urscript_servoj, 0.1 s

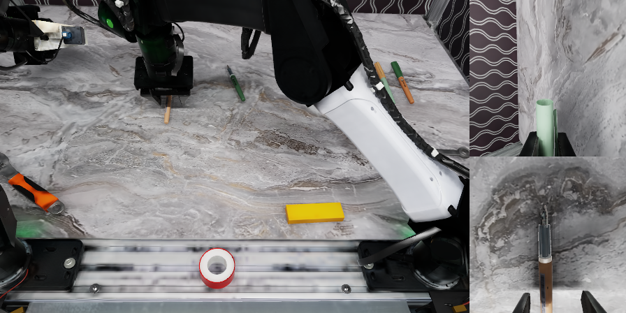R joints 54 147 133 -68 12 50, 334 108 26, 25 0 -97, 5 -100 1, 43. L joints 16 100 50 12 32 98, 443 337 87, 78 -32 -54, -58 -3 -81, 15. Camera -195 -3 489, 64 -3 -77, -1 -100 3
servoj([0.9477, 2.5670, 2.3274, -1.1852, 0.2104, 0.8758]) # right
rq_move(138) # right
servoj([0.2790, 1.7492, 0.8642, 0.2159, 0.5540, 1.7044]) # left
rq_move(214) # left

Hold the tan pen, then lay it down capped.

servoj([0.9474, 2.5901, 2.2902, -1.1309, 0.2060, 0.8592]) # right
rq_move(150) # right
rq_move(255) # left
